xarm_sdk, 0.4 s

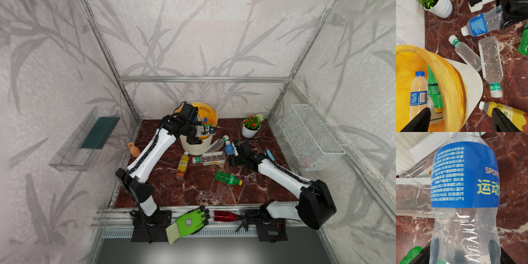R 299 -166 107, 51 17 -84, 17 -98 -9, 54. L 327 41 318, 39 -49 -78, -89 2 -46, 66. Camera -122 68 888, 64 -1 -77, -1 -100 1
right.set_servo_cartesian([298.7, -166.1, 107.1, -173.6, -32.0, 6.3])
right.set_gripper_position(491)
left.set_servo_cartesian([327.1, 40.7, 318.4, -149.4, -25.4, -105.3])
left.set_gripper_position(605)

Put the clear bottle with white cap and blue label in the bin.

right.set_servo_cartesian([304.7, -165.7, 188.6, -175.0, -37.6, 12.3])
right.set_gripper_position(449)
left.set_servo_cartesian([282.1, 10.3, 291.7, -153.9, -28.6, -111.2])
left.set_gripper_position(736)
